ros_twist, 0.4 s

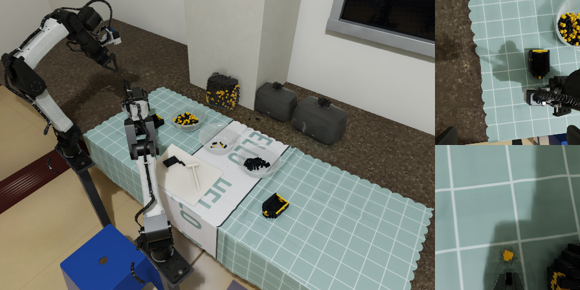R 276 255 26, 3 52 -85, 100 -1 3, 6. L 274 356 310, 46 -1 -89, 2 -100 2, 94. Camera -197 -759 921, 51 52 -69, 71 -70 0

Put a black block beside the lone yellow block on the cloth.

right_twist: {linear: {x: -0.003, y: -0.003, z: -0.017}, angular: {x: -0.04, y: 0.02, z: -0.02}}
right_gripper: {position: 0.001}
left_twist: {linear: {x: 0.000, y: 0.000, z: 0.000}, angular: {x: 0.00, y: 0.00, z: 0.00}}
left_gripper: {position: 0.094}
